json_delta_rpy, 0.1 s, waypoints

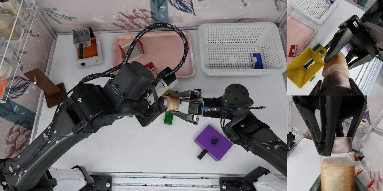R 228 -16 297, 15 99 -5, 90 -12 42, 41. L 210 15 340, 31 -53 -79, -83 -56 5, 41. Camera -11 7 905, 40 8 -91, 2 -100 -8

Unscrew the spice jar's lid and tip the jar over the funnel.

{"right": {"position": {"x": 1.8, "y": -1.8, "z": 0.4}, "rotation": {"roll": -0.2, "pitch": -0.3, "yaw": -1.5}, "grip": 0.00}, "left": {"position": {"x": 1.6, "y": -1.2, "z": 0.0}, "rotation": {"roll": -4.2, "pitch": 9.2, "yaw": 11.8}, "grip": 0.00}}
